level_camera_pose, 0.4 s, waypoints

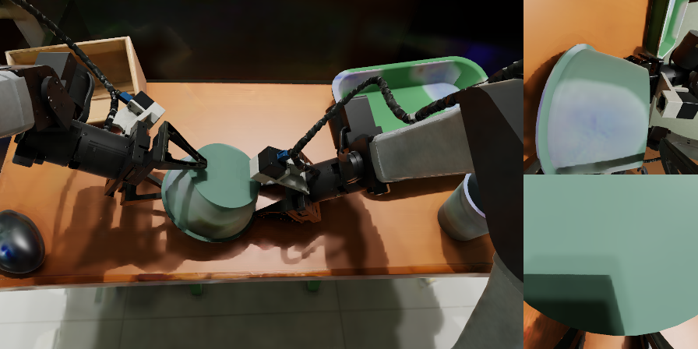R 11 550 238, -86 51 -5, -5 0 100, 50. L -101 470 234, 80 60 0, 59 -80 10, 92. Camera 562, 2 89 46, 100 -3 0
R503637309414551495495500600050 L475617309580560500559420510092

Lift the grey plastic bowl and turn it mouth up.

R503638309415553496495501600050 L474617310577564501564424509065
